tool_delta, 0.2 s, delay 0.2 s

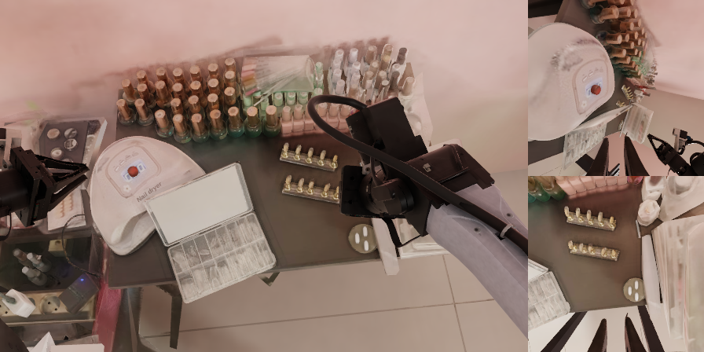R 145 667 303, -6 92 38, 100 8 -4, 14. L -277 657 334, 64 53 55, 39 -85 36, 12. Camera 823, 0 89 45, 100 0 0

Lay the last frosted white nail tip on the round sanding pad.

R498501502500499500501 L500500500500500500500
